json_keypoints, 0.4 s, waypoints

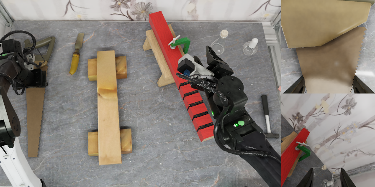R 404 -170 301, 98 18 -13, 21 -59 78, 45. L 443 422 15, 18 2 -98, 10 -99 0, 77. Camera -1 -1 958, 40 1 -92, 1 -100 -1
{"right": {"points": [287.0, -191.0, 315.8, 397.4, -150.7, 275.3, 410.9, -189.0, 325.7]}, "left": {"points": [421.6, 420.1, 133.2, 447.9, 373.9, 15.1, 437.9, 470.8, 15.1]}}

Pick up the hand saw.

{"right": {"points": [287.0, -191.0, 315.6, 397.4, -150.9, 275.3, 410.8, -188.8, 325.3]}, "left": {"points": [410.8, 412.8, 208.4, 426.1, 385.5, 89.2, 420.3, 441.6, 89.0]}}
